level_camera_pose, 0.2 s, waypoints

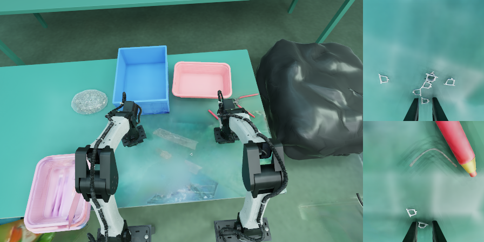R 175 886 331, 0 100 -1, 100 0 9, 18. L -225 886 327, 0 100 0, 92 0 39, 17. Camera 899, -2 90 44, 100 2 0
R544721333500600499600500509018 L444721332500600500592500539017

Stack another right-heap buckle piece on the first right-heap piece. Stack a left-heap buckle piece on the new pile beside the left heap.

R544721333500600499600500509017 L444721332500600500592500539015
